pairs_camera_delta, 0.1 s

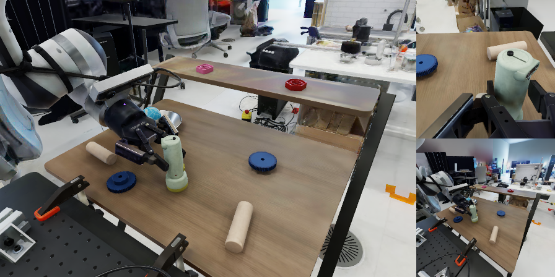R -71 41 544, 76 59 -28, -60 46 -66, 43. Camera 401, -4 -84 -55

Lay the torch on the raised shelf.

position x=+0 y=-1 z=+1 grip=-40
